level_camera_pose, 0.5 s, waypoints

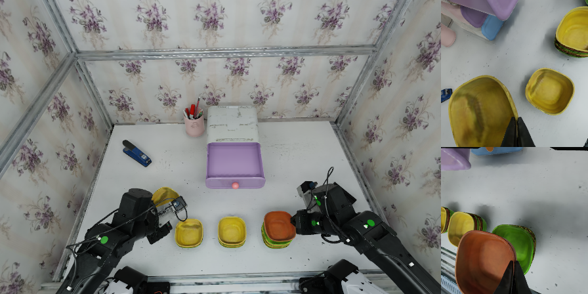R 232 728 305, -39 83 40, 92 35 18, 3. L -160 702 309, 34 75 56, 53 34 -78, 4. Camera 877, 0 77 64, 100 0 0
R558682326461583540592535518003 L460676327534575556553534422004

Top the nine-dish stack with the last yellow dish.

R560695329460582541592536517000 L480676325541574553545534418000
